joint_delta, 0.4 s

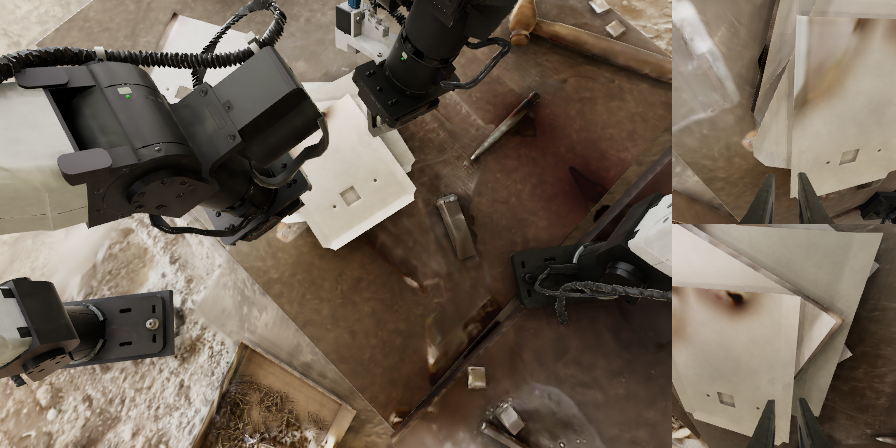R joints 43 98 65 -52 -15 16, 205 -74 68, -11 25 -96, 45 -85 -27, 16. L joints -65 84 51 -42 3 -91, 116 53 68, 5 -25 -97, 43 -87 25, 17. Camera -10 2 516, 21 -1 -98, -12 -99 -1

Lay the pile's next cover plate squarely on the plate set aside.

R496495481493486490499 L505504489540463489499
